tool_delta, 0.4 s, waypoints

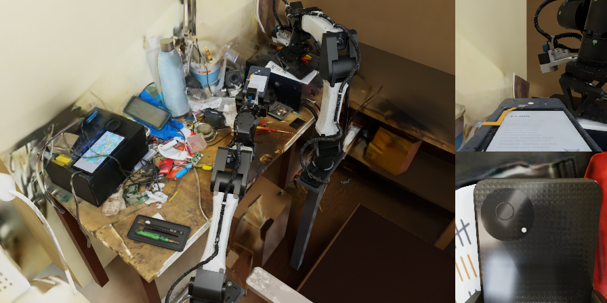R 241 870 1256, -3 94 34, 75 -21 63, 75. L 97 856 1082, 20 -39 90, 98 0 -22, 68. Camera 1040, 0 74 68, 100 0 0

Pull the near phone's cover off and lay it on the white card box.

R492475500515499500459 L500500500500500500488
